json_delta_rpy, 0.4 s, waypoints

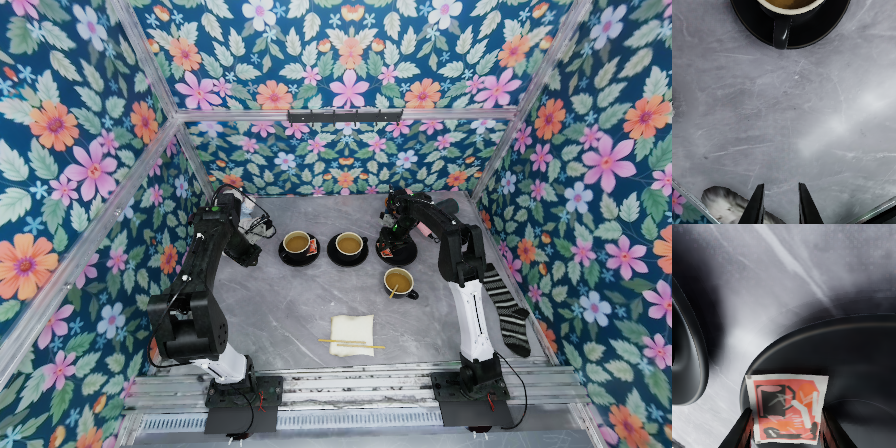R 448 -137 32, -9 32 -94, 25 -91 -34, 44. L 317 308 173, 16 -12 -98, -61 -79 0, 21. Camera -126 67 876, 64 -2 -77, -2 -100 0

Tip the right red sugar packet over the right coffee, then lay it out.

{"right": {"position": {"x": -3.2, "y": -1.2, "z": 0.7}, "rotation": {"roll": -0.6, "pitch": 1.0, "yaw": 0.6}, "grip": 0.41}, "left": {"position": {"x": 0.5, "y": -0.2, "z": 0.8}, "rotation": {"roll": 0.0, "pitch": 0.3, "yaw": -0.4}, "grip": 0.23}}
